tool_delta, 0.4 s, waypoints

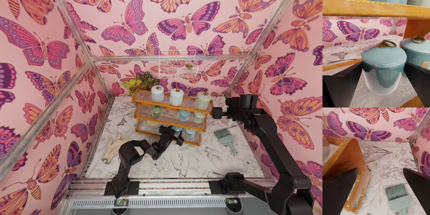R 360 522 405, -4 65 76, 100 1 5, 86. L 101 722 389, 58 18 80, 81 1 -59, 72. Camera 800, -1 77 63, 100 1 0

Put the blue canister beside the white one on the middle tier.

R500500500500500500500 L512508422500501500485
